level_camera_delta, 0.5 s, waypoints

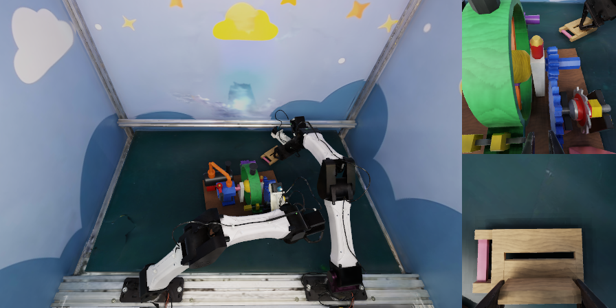R 254 837 705, -31 88 36, 78 2 63, 64. L 151 745 383, -17 57 80, 98 5 18, 13. Camera 879, 1 77 64, 100 -2 0

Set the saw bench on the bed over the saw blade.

R570450416498457495487 L392434482467502488487
